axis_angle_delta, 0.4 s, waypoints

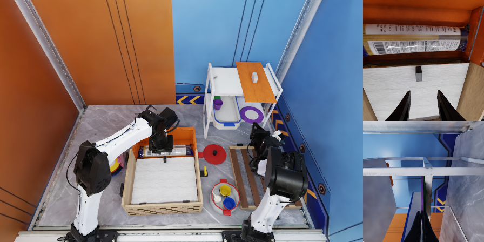R 455 -403 169, 100 -3 -1, -1 1 -100, 3. L 335 27 131, 9 -12 -99, 3 -99 12, 40. Camera -140 -52 891, 65 0 -76, -1 -100 -1

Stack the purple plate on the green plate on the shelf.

right position: 1.1 0.0 -0.2; rotation: -0.02 -0.20 0.98 0.4; gripper: 0.0
left rotation: -0.73 -0.67 0.14 0.1; gripper: 4.0
